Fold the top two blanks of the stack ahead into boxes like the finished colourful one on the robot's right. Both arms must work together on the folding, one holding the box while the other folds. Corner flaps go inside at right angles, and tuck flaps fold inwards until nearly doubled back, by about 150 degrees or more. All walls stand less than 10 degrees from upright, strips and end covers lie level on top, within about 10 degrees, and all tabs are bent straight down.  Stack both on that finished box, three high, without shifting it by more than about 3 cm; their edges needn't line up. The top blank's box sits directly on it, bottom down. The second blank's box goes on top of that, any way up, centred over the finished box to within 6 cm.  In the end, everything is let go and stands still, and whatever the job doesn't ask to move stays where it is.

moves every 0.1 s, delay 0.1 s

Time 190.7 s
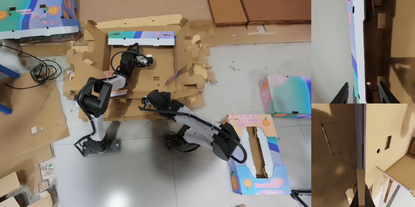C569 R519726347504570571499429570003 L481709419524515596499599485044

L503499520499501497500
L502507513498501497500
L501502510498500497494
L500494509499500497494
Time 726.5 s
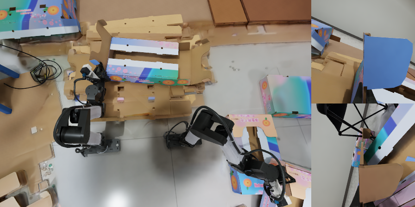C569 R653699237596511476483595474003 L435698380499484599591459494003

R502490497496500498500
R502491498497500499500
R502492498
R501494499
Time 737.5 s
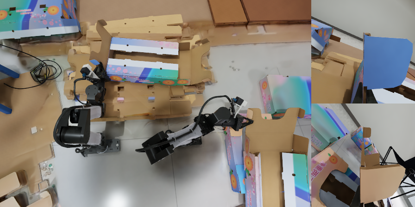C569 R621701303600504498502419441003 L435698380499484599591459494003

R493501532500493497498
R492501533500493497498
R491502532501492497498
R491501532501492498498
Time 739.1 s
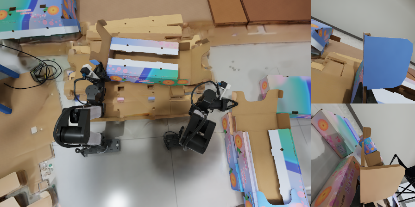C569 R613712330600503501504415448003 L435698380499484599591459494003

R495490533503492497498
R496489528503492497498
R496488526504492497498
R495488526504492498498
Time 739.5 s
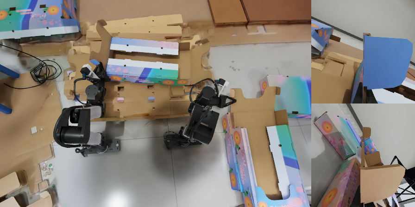C569 R613713334600503501503414449003 L435698380499484599591459494003

R495489527504492498498
R495489527504492497498
R496491527504492498498
R496489525504492498498
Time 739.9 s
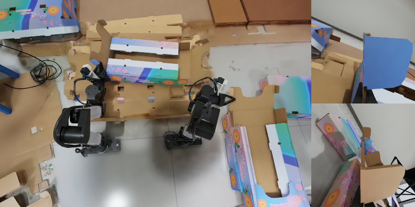C569 R612714336600503501503413450003 L435698380499484599591459494003

R496487523505492498498
R496488521505492498498
R496488521505492498498
R497489521505492498498
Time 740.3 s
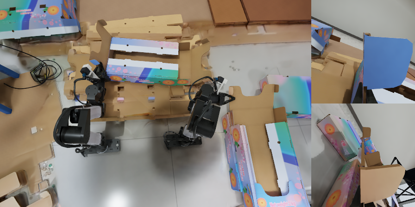C569 R612714337600503501503413451003 L435698380499484599591459494003

R497488521505491498498
R497490517504492498498
R498493514503493499498
R498495511502494499498
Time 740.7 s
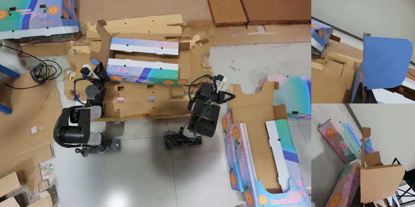C569 R612712340600501504503415448003 L435698380499484599591459494003

R499497508501495499498
R499498504500497500498
R500500502
hold
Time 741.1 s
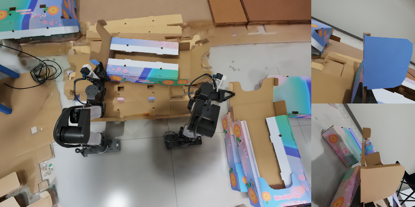C569 R611711342600501508505415448003 L435698380499484599591459494003

hold
hold
hold
hold
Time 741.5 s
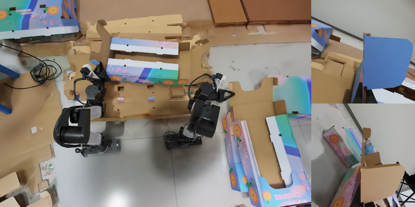C569 R611711343600501509505415448003 L435698380499484599591459494003

hold
hold
R500503499
R500506499
R500509499501500501498
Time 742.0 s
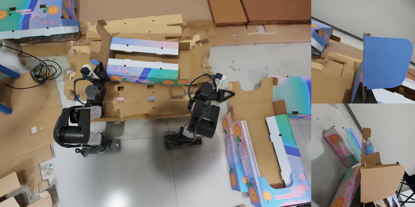C569 R611711343600501509505415447003 L435698380499484599591459494003

R500514498
R500516498
R500518497
R500520496497501502498
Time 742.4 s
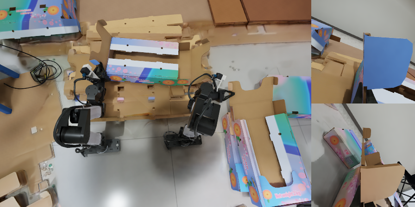C569 R611712343600500509505417445003 L435698380499484599591459494003

R499521495496501502498
R499521495496501502498
R498522494495501502498
R498522494495501502498
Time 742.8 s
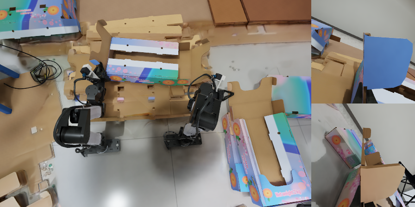C569 R612714344600501510506417445003 L435698380499484599591459494003

R498522493496501502498
R498521493496501502498
R498522494496501502498
R498519493496501501498
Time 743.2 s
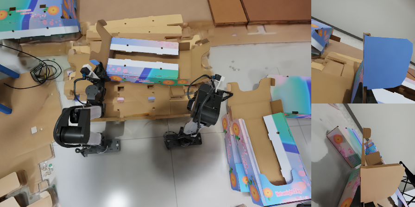C569 R612717345600501510506416445003 L435698380499484599591459494003

R497519493495501501498
R497519493495501502498
R497518493494501502498
R497515493495501502498
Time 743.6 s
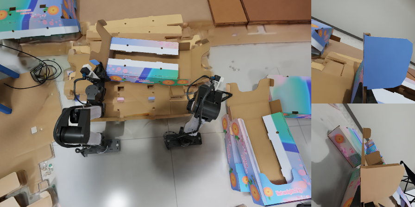C569 R612719345600500510506417445003 L435698380499484599591459494003

R497514492494501502498
R497513492494501502498
R497513492494501502498
R497513492495501502498
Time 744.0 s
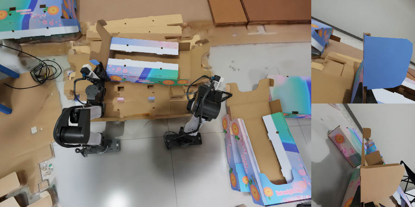C569 R612720345600500510506417444003 L435698380499484599591459494003

R498513492495501502498
R499509492496502501498
R500505492498503500498
R501501494499503500498
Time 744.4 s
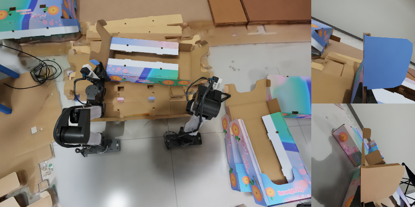C569 R611723345599502512508415448003 L435698380499484599591459494003

R501501494498503500498
R501501495499503500498
R501501495499503500498
R501501495499503500498
R501501495
R500501496
R500501496
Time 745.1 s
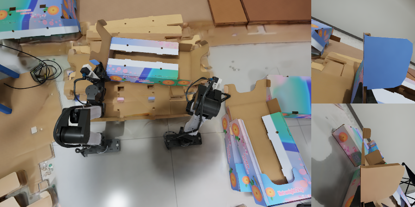C569 R611723345599502512508415447003 L435698380499484599591459494003

R501500497
R501500498
hold
hold
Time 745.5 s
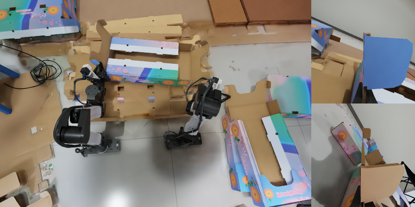C569 R611723344599502510507415448003 L435698380499484599591459494003

hold
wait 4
R500499501500499500526
R500499501500499500526
R500499503501498500516
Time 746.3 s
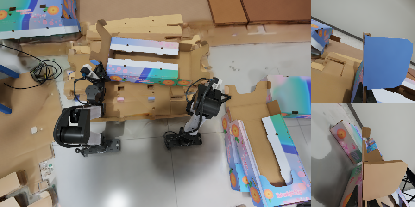C569 R611723343600502508506414449019 L435698380499484599591459494003

R499498506502497500500
R499498506502497500500
R500498505502497500500
R499501503506498507500
R498504501510499514500
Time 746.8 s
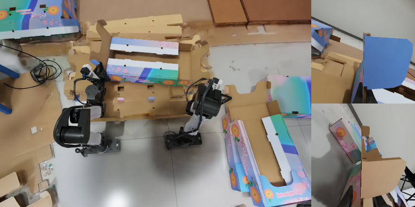C569 R611724342600504507507413451027 L435698380499483599591459494003

R497498502520499517506
R497494506529500517506
R499490512532503517500
R501488516530505516500
